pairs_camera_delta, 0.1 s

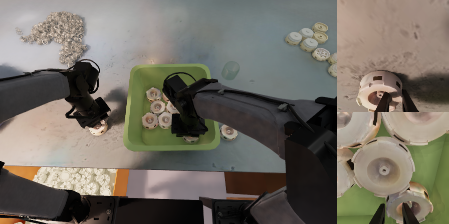R 62 74 573, 1 44 90, 100 3 -2, 26. L -248 37 601, 0 45 89, 76 -58 29, 19. Camera 578, -1 -43 -90

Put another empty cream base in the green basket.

R: position x=-2 y=-9 z=-17 rotation rx=+2.8 ry=-1.8 rz=+0.7 grip=-1 | L: position x=+3 y=-12 z=-28 rotation rx=+6.5 ry=+0.9 rz=+0.5 grip=-13
